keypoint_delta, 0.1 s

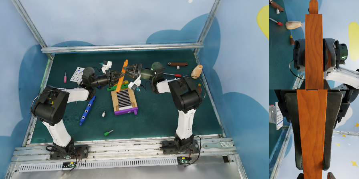R -51 714 588, -97 -8 21, 5 -98 -17, 29. L -67 723 554, 95 1 31, 6 -99 -15, 18. Camera 946, 0 84 54, 100 0 0

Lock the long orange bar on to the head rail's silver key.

R517491495500492501500501500 L501497501499507501501489498
